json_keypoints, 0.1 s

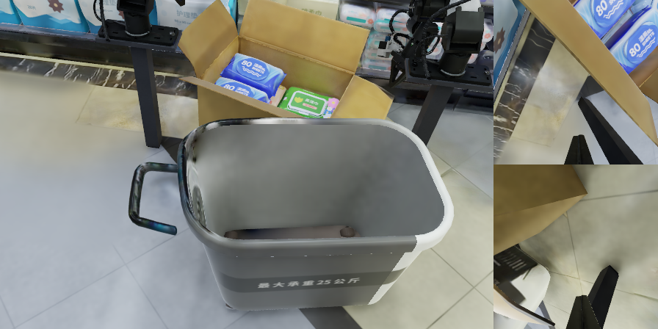R 151 -314 247, -34 34 -88, 50 -72 -48, 0. L 172 328 426, -8 -29 -95, -87 -45 21, 0. Camera -1044 0 1203, 64 6 -76, 14 -99 4
{"right": {"points": [191.9, -355.3, 351.9, 145.8, -307.2, 251.7, 155.8, -321.6, 242.1]}, "left": {"points": [181.8, 362.2, 540.5, 163.8, 323.1, 428.0, 181.1, 332.1, 423.9]}}

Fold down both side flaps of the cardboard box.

{"right": {"points": [186.6, -351.0, 339.9, 126.9, -302.8, 247.1, 136.6, -316.2, 236.0]}, "left": {"points": [181.7, 362.2, 540.5, 163.7, 323.1, 428.0, 181.0, 332.1, 423.9]}}
